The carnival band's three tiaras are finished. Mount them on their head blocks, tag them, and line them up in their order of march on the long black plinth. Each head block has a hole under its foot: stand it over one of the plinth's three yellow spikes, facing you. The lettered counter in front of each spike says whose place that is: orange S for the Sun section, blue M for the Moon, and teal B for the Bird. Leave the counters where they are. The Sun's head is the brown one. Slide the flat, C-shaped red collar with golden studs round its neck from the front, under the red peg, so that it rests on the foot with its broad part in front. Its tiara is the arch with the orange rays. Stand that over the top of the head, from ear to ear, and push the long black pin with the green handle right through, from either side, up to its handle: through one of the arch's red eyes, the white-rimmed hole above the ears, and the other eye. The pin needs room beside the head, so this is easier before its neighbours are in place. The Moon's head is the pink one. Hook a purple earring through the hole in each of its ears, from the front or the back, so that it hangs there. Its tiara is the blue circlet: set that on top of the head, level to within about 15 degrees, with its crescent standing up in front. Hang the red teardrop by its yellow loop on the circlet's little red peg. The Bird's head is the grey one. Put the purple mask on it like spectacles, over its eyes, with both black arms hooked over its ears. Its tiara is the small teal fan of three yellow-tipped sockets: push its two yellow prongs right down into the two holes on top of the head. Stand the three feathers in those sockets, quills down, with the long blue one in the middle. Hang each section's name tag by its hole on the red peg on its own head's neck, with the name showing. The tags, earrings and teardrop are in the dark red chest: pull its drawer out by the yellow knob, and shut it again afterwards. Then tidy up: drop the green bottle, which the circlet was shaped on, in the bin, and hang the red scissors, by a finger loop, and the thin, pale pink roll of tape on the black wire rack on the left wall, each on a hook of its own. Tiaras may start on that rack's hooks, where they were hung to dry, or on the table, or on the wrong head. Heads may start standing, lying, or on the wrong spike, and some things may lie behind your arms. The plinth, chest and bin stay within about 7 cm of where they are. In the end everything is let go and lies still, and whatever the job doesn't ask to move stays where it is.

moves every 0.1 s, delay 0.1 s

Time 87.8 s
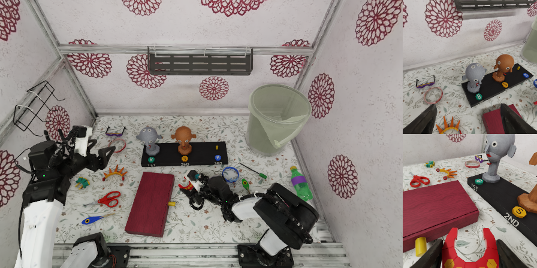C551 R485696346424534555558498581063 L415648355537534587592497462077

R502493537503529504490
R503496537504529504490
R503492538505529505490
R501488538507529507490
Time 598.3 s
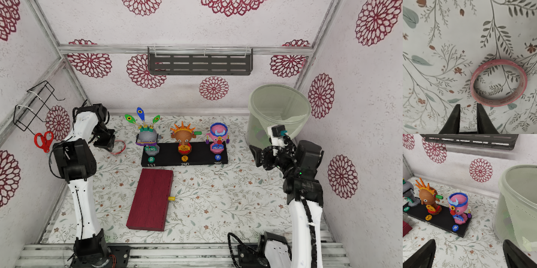C551 R555645357462534586592502540081 L391709394501600498508502600019

L499495502
L500495502
L500495501
L500496501
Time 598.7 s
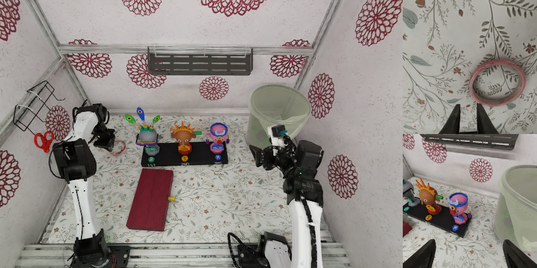C551 R555645357462534586592502540081 L391708394501600499508501600019

L500497501
hold
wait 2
L499510503501503500500
L499518505501505501500
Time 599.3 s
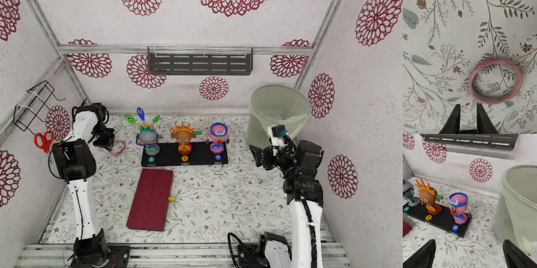C551 R555645357462534586592502540081 L390708395501600500508500600018

L498523506502506501500
L498523505501505501500
L498521504501504501500
L498519503500503501500
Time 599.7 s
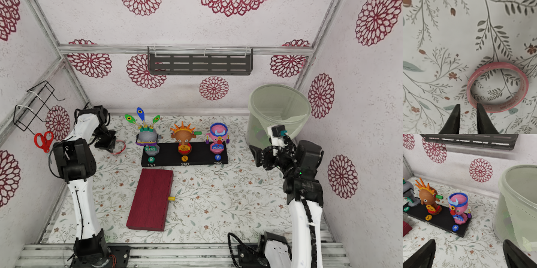C551 R555645357462534586592502540081 L390713396500600502511498599018

L498518501
L498517499
L499518497498502500500
L499519496497502500500
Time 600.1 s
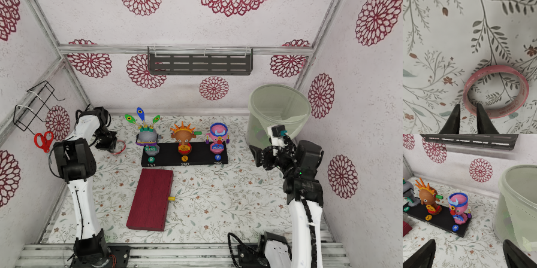C551 R555645357462534586592502540081 L390716396500600502511498599019

L499518497497502500500
L499515498
L499515496497501500500
L499515496497501500500
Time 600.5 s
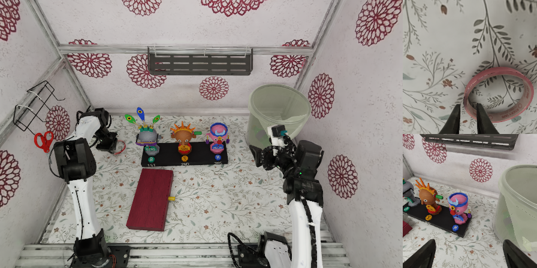C551 R555645357462534586592502540081 L390716396500600503512497599019

L499515496497501500500
L499514497497501500500
L499513497497501500500
L499513496497501500500
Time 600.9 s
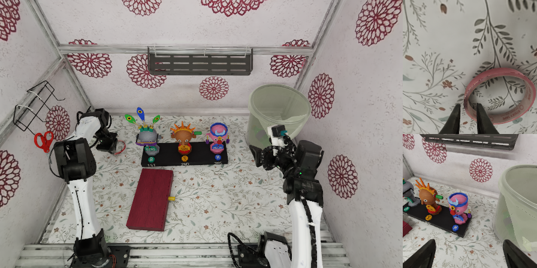C551 R555645357462534586592502540081 L390717396500600503512497599019

L499512496497501500500
L499511497497501500500
L499508498
L499504499
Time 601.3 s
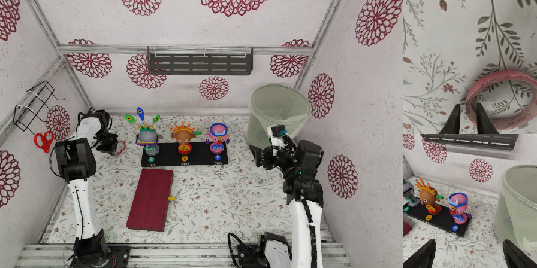C551 R555645357462534586592502540081 L390720395501600500513500599018

hold
L499498501
L499498501
L499498501
L499498501
L499498501
L500498501
L500498501
L500498501
hold
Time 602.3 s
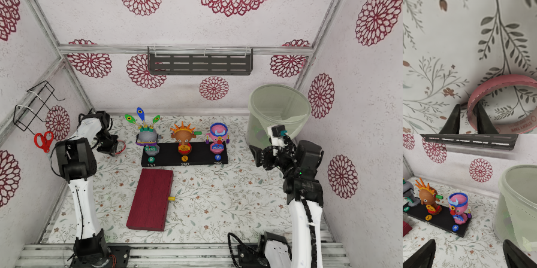C551 R555645357462534586592502540081 L390720395500600500513500599018

hold
hold
L500500499500500500481
L500500499500500500481
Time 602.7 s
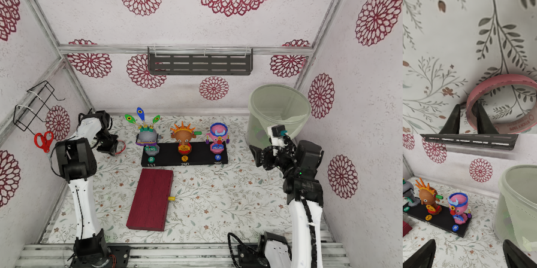C551 R555645357462534586592502540081 L390720395500600500513500599006

L500500499500500500495
L500500499500500500495
L500500499500500500495
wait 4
L501486497498500500495
L502473494
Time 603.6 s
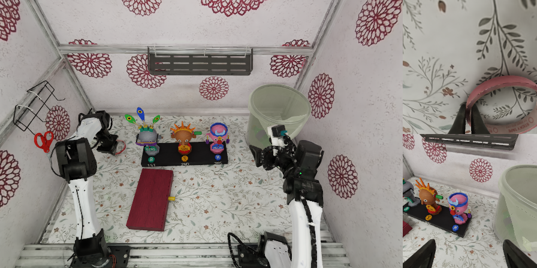C551 R555645357462534586592502540081 L390720395500600500513500599005

L500457492499499505495
L497447491502499509495
L494435485506499517495
L493424482509499522495
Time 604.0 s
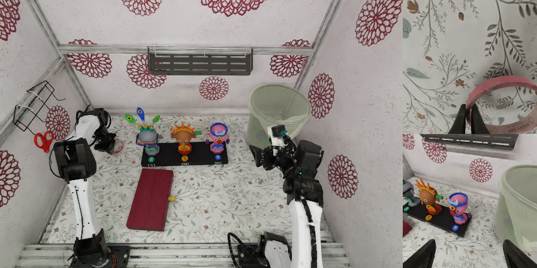C551 R555645357462534586592502540081 L388711392494600497513503599005

L494425479510499526495
L492433480510499527495
L488447481509498527495
L486455484509497527495
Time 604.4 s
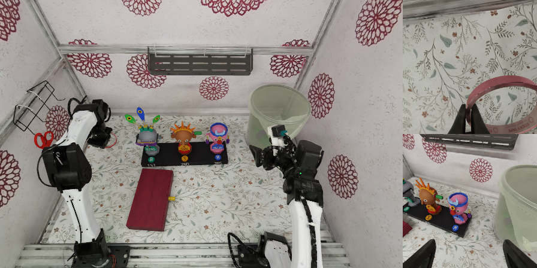C551 R555645357462534586592502540081 L388691384471595506515498599005

L484457489510497527495
L484455493511498528495
L484454497512498528495
L484455498513498529495
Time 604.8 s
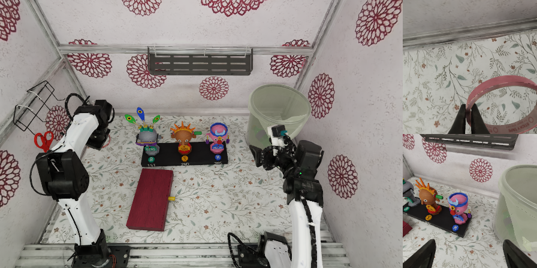C551 R555645357462534586592502540081 L385682379449585510516497599005

L484456500513498529495
L483457502513498529495
L482456506514498529495
L482456508514499529495
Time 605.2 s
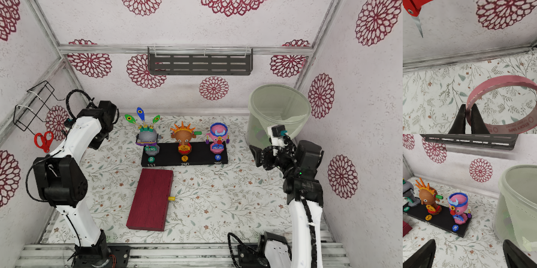C551 R555645357462534586592502540081 L381674379429569516517494598005

L482455511514499530495
L483454513514499530495
L481452517515499530495
L479451519516499530495
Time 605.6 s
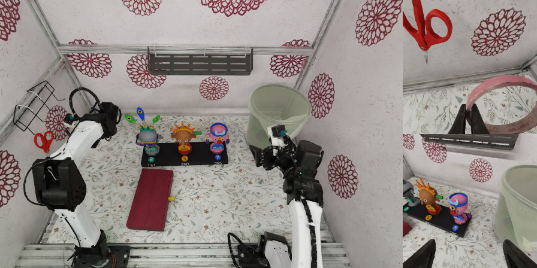C551 R555645357462534586592502540081 L376668381415548522520492598005

L476449521517499530495
L475446522519498529495
L472448520518497527495
L473452517518497523495
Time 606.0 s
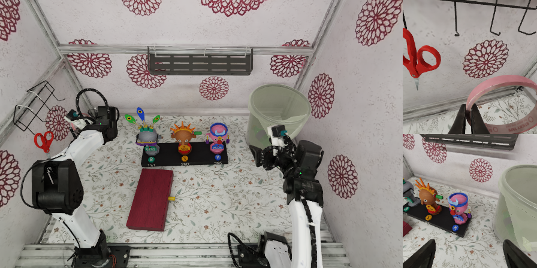C551 R555645357462534586592502540081 L369664387407524527526492596005

L476456513516498520495
L483464509514498515495
L488476508511498511495
L493486508507499507495
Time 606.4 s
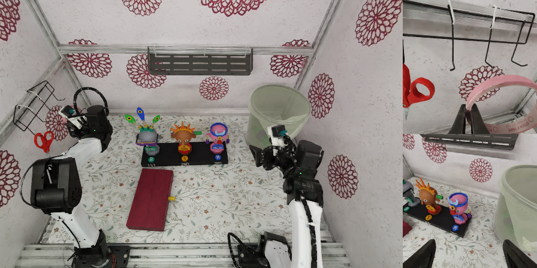C551 R555645357462534586592502540081 L362657390404506527526488596005

L495493507505500505495
L495497506504500504495
L495499506504500503495
L495501507503501502495
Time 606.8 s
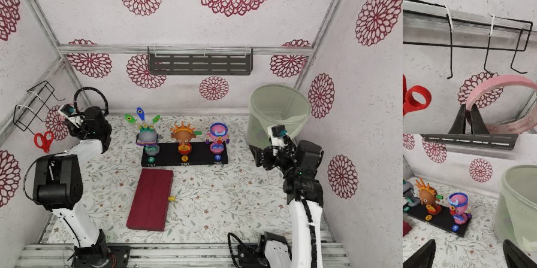C551 R555645357462534586592502540081 L360657391403503525525488596005

L495501507503501502495
L497499507504502502495
L499498507504502501495
L501497506504502501495
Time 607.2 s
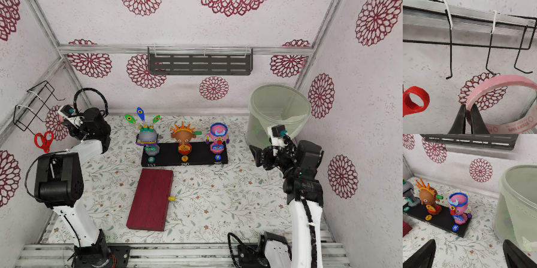C551 R555645357462534586592502540081 L359658391403502524524490597005

L501497506504502501495
L501497506504503501495
L501497506504503501495
L501498505504502501495
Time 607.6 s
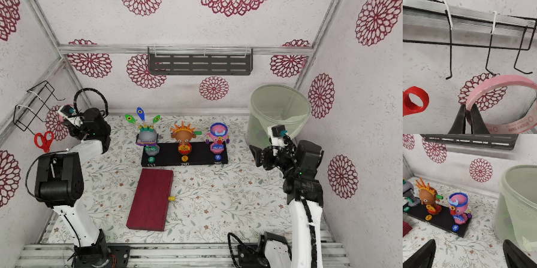C551 R555645357462534586592502540081 L359658391403501524524488596005

L501498504503502500495
L501499504
L501498502
L501498502
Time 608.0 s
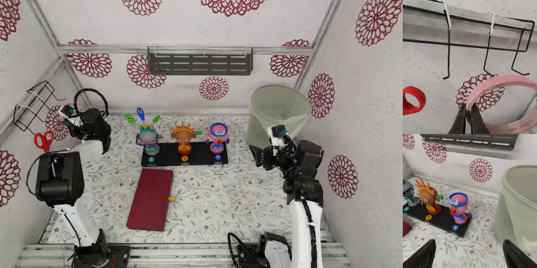C551 R555645357462534586592502540081 L359658392403500526525487596005

hold
hold
hold
hold
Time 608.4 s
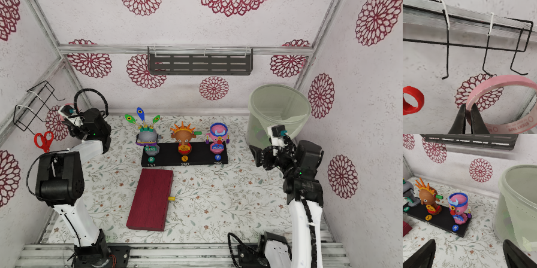C551 R555645357462534586592502540081 L359658392403500526526486596005

hold
hold
L500498500
L500498500
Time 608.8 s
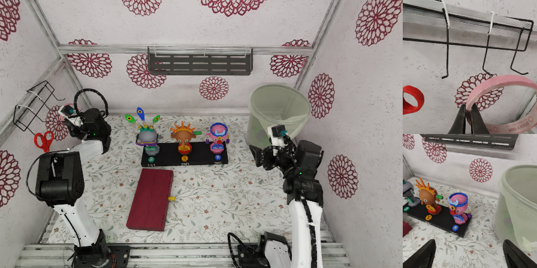C551 R555645357462534586592502540081 L359658392403501526526486596005

L500498500
L500498500
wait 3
L489500501501501500495
L478501502503502500495
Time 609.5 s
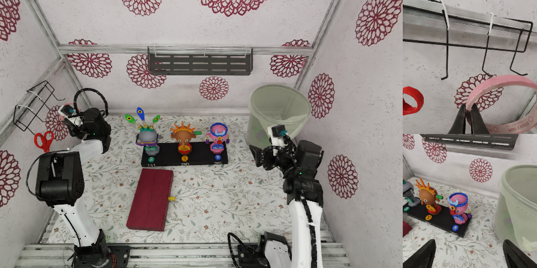C551 R555645357462534586592502540081 L359657393404500526526486596005

L471501502503502500495
L470502502503501500495
L475502504
L479504506
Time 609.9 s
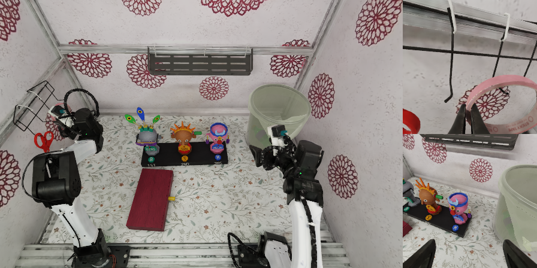C551 R555645357462534586592502540081 L349657392403500526525483595005

L486504505
L488507504
L490509503
L491510503500501500495
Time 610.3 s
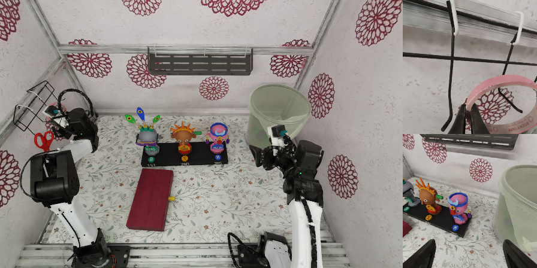C551 R555645357462534586592502540081 L345657392404500527526483595005

L493511502
L497511502
L498511501
L499513500
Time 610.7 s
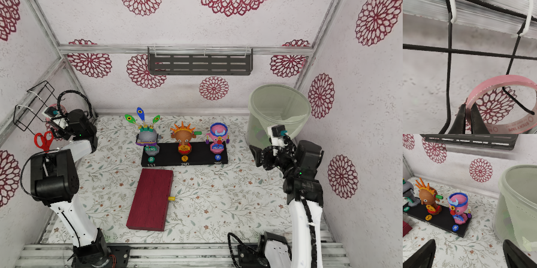C551 R555645357462534586592502540081 L344659393404500527527483595005

L499515500500499500495
L499515499
L499513499
L499510497
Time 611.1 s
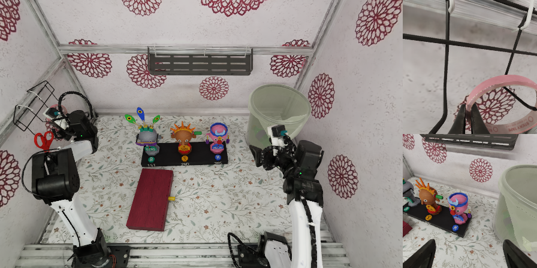C551 R555645357462534586592502540081 L343661394404500527527483595005

L499508497
L499508497
L499509497
L499508497
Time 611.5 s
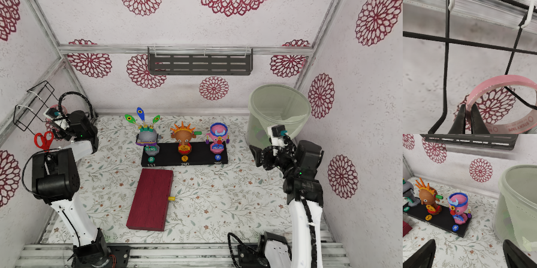C551 R555645357462534586592502540081 L343661393404500527527483595005

L499507498
L499503499
L499502499
L499502499
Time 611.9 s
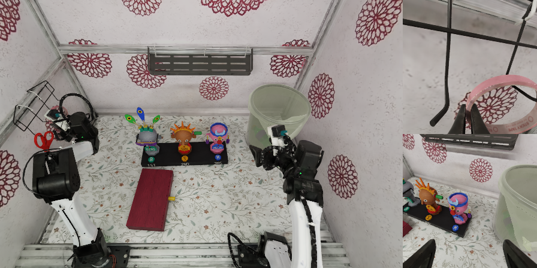C551 R555645357462534586592502540081 L343663393404500527527482595005

L499502499
hold
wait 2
L500502500499500500526
L500502500499500500526
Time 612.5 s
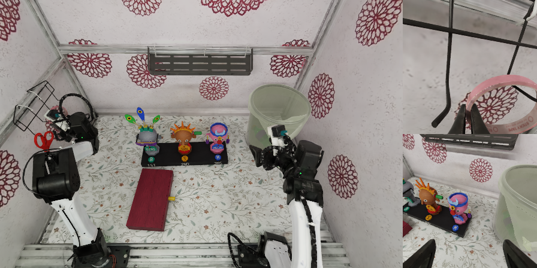C551 R555645357462534586592502540081 L343663393404500527527482595011

L500501500499500500519
hold
L500497500
L500497500
